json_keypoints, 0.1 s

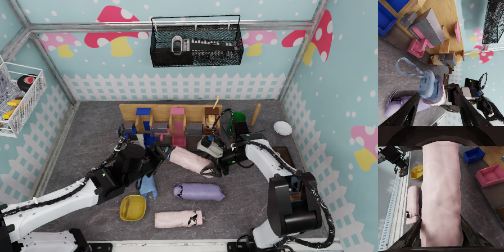R 268 -129 135, -2 80 -60, 95 -18 -27, 58. L 287 13 208, 71 -56 -43, 16 -47 87, 67. Camera -116 -70 882, 61 0 -79, -1 -100 0
{"right": {"points": [270.1, -224.7, 206.8, 231.1, -121.5, 145.5, 305.2, -135.8, 124.3]}, "left": {"points": [202.3, 80.0, 259.9, 294.3, -7.5, 246.1, 280.4, 33.3, 170.3]}}

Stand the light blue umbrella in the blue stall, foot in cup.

{"right": {"points": [269.7, -224.2, 216.6, 250.9, -121.2, 155.1, 287.1, -126.9, 146.0]}, "left": {"points": [205.0, 79.7, 261.3, 295.8, -9.0, 248.8, 283.4, 31.1, 173.2]}}
